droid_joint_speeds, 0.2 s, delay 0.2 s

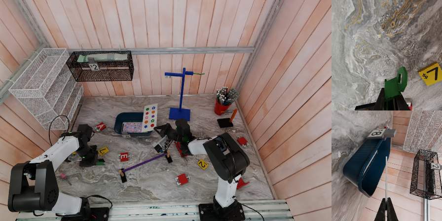R joints 28 105 46 41 -29 -108, 384 -12 133, 51 81 -28, 1 32 95, 2. L joints 2 85 51 -55 1 -92, 236 310 60, 0 -1 -100, 100 7 0, 14. Camera -114 -51 893, 64 -2 -77, -3 -100 0

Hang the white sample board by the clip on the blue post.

[0.00, 0.00, 0.00, 0.00, 0.00, 0.00, 1.00, 0.00, 0.00, 0.00, 0.00, 0.00, 0.00, 0.96]
